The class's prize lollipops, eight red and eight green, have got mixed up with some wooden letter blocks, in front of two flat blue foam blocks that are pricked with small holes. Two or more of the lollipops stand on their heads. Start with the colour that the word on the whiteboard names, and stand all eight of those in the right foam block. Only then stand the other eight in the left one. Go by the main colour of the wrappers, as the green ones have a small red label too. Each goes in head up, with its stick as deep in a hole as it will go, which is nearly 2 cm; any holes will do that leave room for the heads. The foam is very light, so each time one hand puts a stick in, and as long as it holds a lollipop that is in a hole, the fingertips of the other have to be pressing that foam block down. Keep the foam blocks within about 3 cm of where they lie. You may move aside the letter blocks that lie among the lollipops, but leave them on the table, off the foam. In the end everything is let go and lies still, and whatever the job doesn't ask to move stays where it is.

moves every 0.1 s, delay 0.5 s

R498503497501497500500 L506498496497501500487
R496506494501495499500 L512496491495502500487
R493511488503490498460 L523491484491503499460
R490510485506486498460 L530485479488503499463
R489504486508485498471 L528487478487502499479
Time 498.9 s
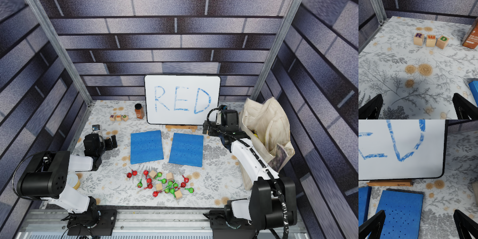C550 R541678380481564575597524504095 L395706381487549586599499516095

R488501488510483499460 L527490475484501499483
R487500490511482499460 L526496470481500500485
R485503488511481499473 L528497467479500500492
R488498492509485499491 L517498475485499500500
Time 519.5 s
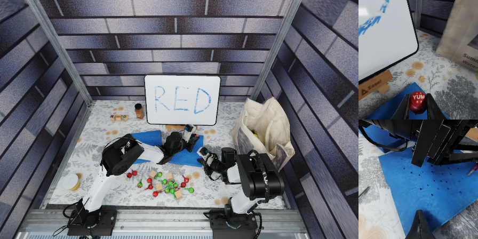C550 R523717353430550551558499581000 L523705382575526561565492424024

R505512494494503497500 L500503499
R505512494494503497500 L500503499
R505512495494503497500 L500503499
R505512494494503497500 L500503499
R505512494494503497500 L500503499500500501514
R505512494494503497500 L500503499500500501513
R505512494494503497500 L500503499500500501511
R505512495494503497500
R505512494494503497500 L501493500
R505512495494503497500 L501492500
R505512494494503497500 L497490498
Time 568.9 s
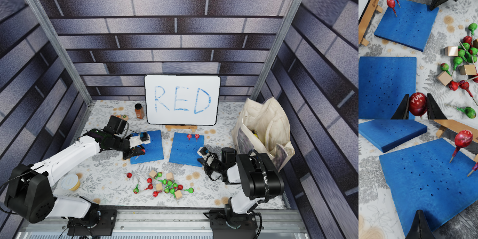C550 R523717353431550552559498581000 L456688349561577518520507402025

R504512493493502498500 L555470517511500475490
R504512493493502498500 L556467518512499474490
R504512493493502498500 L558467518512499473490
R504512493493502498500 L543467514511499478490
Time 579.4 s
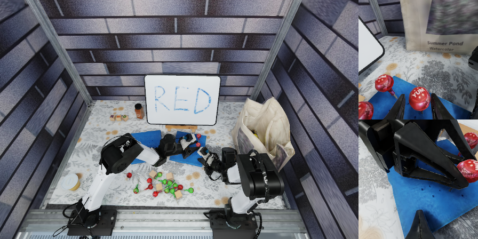C550 R524717354431550552560498580000 L523708369592521533531510405036

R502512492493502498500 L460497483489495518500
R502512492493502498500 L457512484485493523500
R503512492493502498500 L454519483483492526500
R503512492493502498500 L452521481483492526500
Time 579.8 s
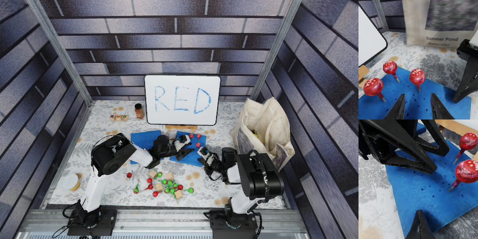C550 R524717354431550552560498580000 L514704365591525533532508406036

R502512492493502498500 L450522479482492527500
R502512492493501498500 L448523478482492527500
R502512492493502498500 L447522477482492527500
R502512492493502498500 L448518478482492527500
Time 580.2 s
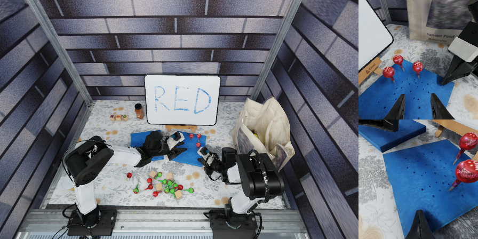C550 R524717354431550552560498580000 L504698360585539535536506407036

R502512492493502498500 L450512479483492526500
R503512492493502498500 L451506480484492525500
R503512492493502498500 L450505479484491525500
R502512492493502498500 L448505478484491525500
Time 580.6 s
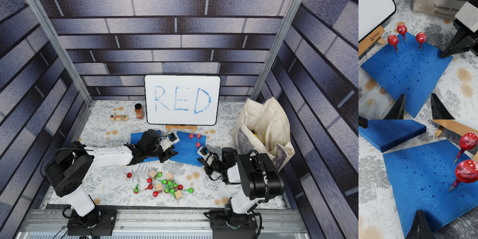C550 R524717354431550552560498580000 L491701355570563534543501410036

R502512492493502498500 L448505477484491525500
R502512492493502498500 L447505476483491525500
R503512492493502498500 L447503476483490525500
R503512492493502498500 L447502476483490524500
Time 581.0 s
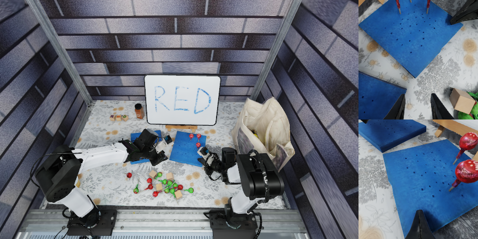C550 R524717354431550552560498580000 L478705350550582527549499413036

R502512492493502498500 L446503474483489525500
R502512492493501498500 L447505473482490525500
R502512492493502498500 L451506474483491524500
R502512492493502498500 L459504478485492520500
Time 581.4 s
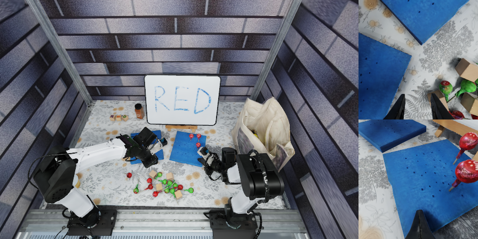C550 R524717354431550552560498580000 L465707345528594518555499417036

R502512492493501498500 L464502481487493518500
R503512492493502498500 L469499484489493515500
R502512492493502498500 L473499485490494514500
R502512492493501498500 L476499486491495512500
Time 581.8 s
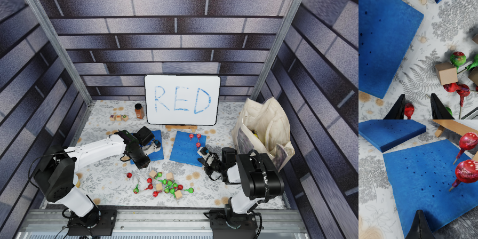C550 R524717354431550552560498580000 L453707341507600507562501422036

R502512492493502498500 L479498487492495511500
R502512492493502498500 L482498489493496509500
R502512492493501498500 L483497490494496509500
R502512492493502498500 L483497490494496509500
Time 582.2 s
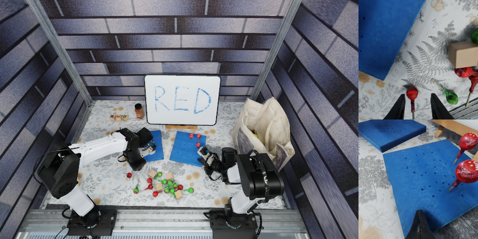C550 R524717354431550552560498580000 L445709337492600498566503425036

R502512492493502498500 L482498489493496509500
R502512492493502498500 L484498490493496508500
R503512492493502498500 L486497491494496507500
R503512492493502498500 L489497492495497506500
